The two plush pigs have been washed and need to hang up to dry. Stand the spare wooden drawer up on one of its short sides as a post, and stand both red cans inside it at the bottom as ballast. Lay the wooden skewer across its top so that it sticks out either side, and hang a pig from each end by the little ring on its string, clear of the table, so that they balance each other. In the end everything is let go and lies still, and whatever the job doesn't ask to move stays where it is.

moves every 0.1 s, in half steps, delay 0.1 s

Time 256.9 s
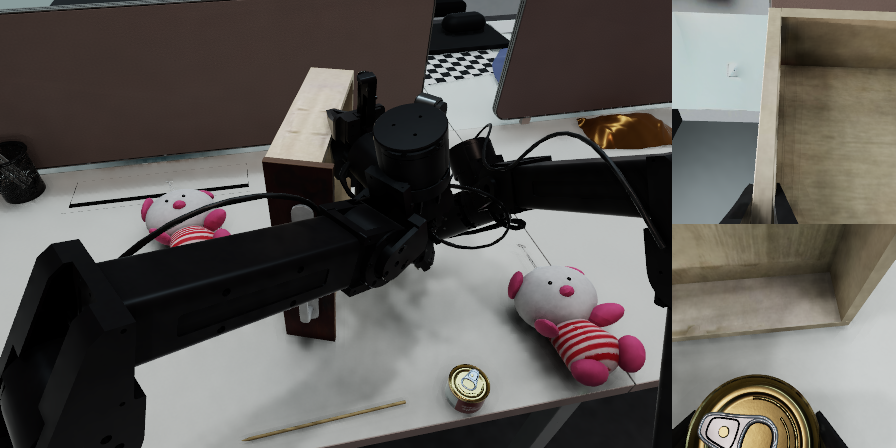C544 R519636379429567521529500596053 L496573373454501589501600499008

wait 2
L500500502500500500527
L500500500500500500527
L498500500500500500519
L498502498
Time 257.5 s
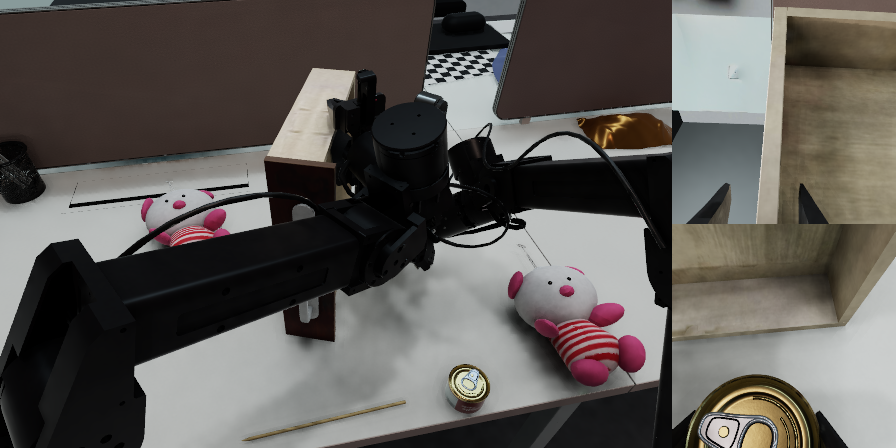C544 R519635379429567522529500596053 L496572373455501589501600500032

hold
L498502498
L498502498
hold
hold
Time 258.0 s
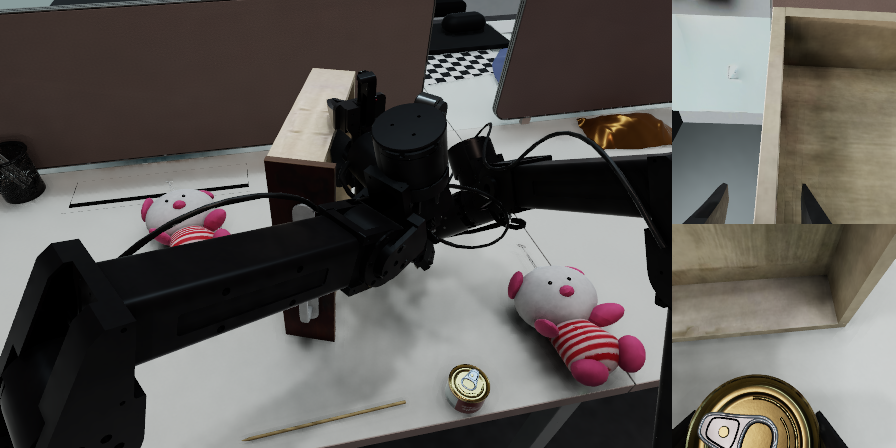C544 R519635379429567522529499596053 L496573373455501589501600499034

L509500477
L519500459
L530498443
L531496437
L531504437498502498500
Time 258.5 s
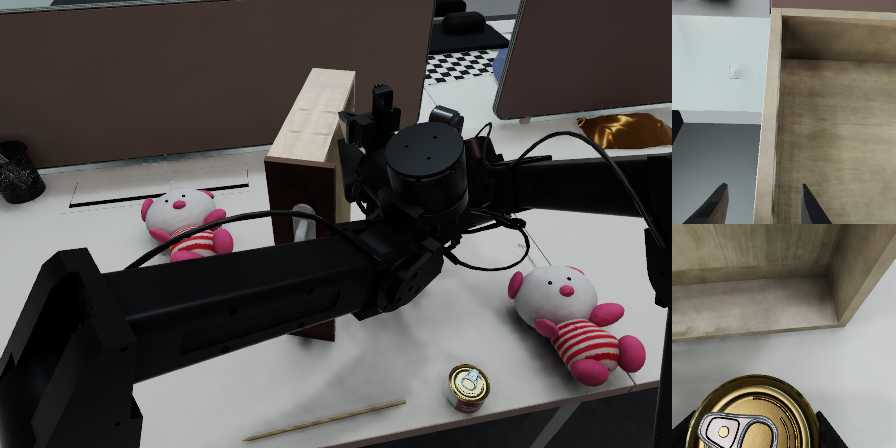C544 R519635379429567522529499596053 L500573365455501589500600499034

L533512439497506495500
L533528448495514493490
L534540454494520491490
L533552458490524488495
